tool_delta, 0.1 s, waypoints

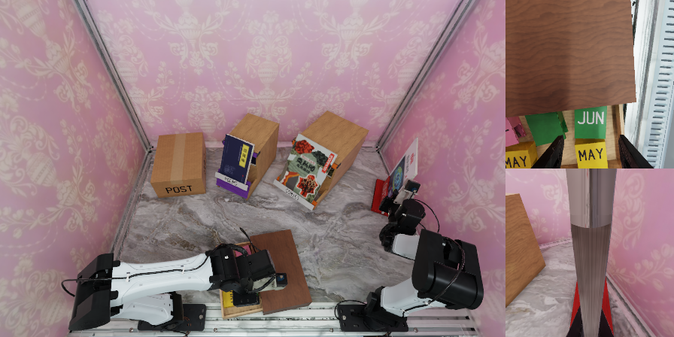R 526 741 496, 40 20 89, 91 1 -41, 7. L 0 788 179, 26 97 2, 6 1 -100, 53. Camera 885, 0 77 63, 100 0 0

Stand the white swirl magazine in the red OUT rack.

R491498502500500501493 L501500500500500500501
